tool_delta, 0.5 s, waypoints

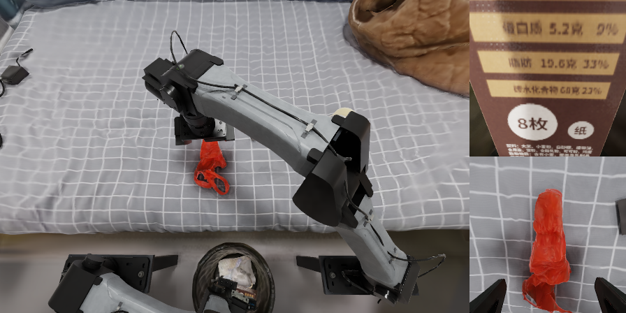R -77 467 267, 0 98 18, 100 -1 9, 92. L -33 938 -159, 18 98 -5, -23 0 -97, 49. Camera 1113, -1 91 41, 100 1 0

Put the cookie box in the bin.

R500500500500500500501 L497497511501501500498
